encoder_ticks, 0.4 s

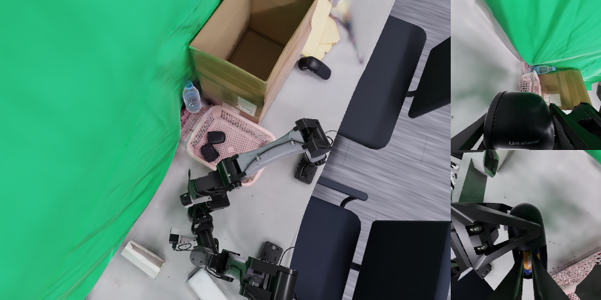R joints 47 106 89 -53 -10 7, 268 107 131, 10 37 -92, 68 -71 -21, 14. L joints 9 85 11 54 52 -61, 305 150 100, 69 -68 -23, 0 -31 95, 76. Camera 171 189 1200, 12 -25 -96, -90 -44 0
2587,3259,3065,1450,1938,2128,14,2154,3017,2174,2665,2642,1354,76

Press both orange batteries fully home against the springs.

2585,3203,2995,1514,1940,2125,6,2158,3024,2179,2674,2655,1349,35
